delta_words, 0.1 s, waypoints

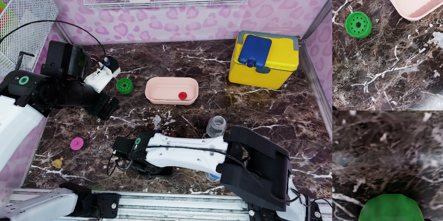R -79 678 124, 2 100 -1, 100 -2 -5, 53. L -222 477 300, 13 88 46, 78 19 -60, 91. Camera 699, -7 88 46, 100 8 0

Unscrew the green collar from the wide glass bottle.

R down 2 tipaway 0 close 41 L right 0 open 1
